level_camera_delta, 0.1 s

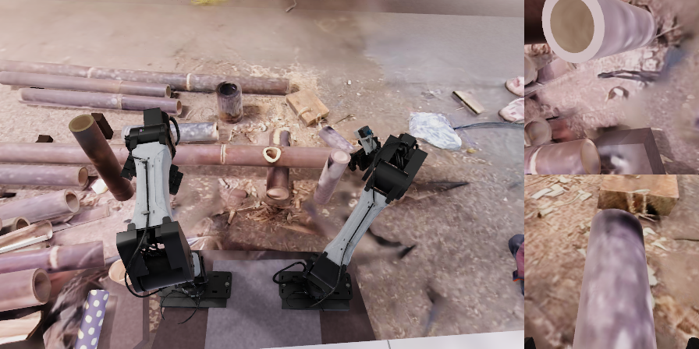R 351 872 662, -51 49 71, 79 -7 61, 91. L -283 702 408, -42 90 9, 89 43 -14, 94. Camera 938, 2 85 53, 100 -3 0

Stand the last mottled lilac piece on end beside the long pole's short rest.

R492533518500502499501 L500500500500500500501
